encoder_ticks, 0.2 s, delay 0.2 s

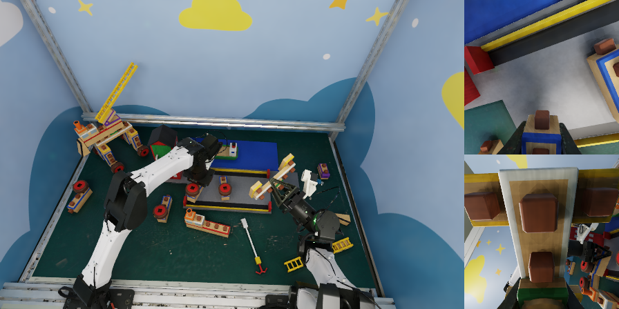R joints -7 63 15 67 -54 92, 288 -207 263, 66 73 18, 30 -3 -95, 31. L joints -36 135 121 -68 -5 -15, 410 34 62, 16 0 -99, -34 -94 -5, 31. Camera -115 -76 901, 62 -1 -78, 3 -100 3
1965,2766,2219,2811,1430,3094,31,1638,3580,3426,1269,1990,1880,31

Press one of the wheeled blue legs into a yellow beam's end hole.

2068,2537,2224,2455,1594,3034,0,1605,3417,3396,1255,1941,1921,0
